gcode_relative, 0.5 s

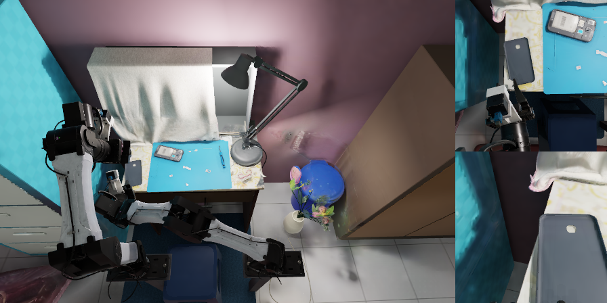R 308 347 33, 87 24 -43, 25 -97 -2, 40. L 270 277 311, 45 1 -89, 0 -100 -1, 95. Camera -168 -46 977, 55 -3 -83, -3 -100 2

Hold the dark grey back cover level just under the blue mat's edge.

T1 G91 G1 X5.8 Y2.4 Z-10.3 A0.0 B-0.1 C0.3 S39.7
